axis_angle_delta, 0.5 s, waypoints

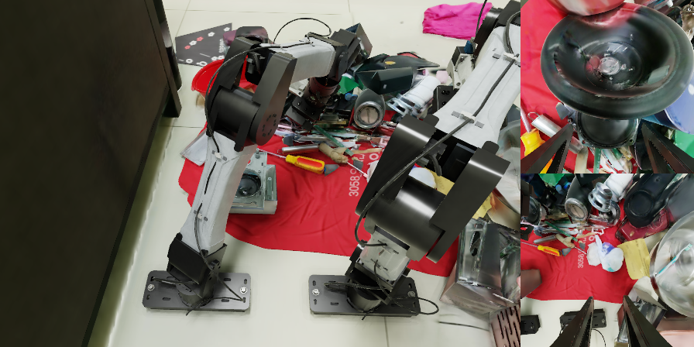R 221 -288 232, 33 -3 -94, -9 -100 0, 40. L 438 -67 71, 41 12 -91, 78 -55 28, 91. Camera -241 16 705, 60 3 -80, 3 -100 -2

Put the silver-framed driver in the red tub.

right rotation: -0.75 -0.54 0.37 0.1
left position: 0.6 0.5 -1.2; rotation: 0.40 0.71 -0.58 0.3; gripper: 9.2
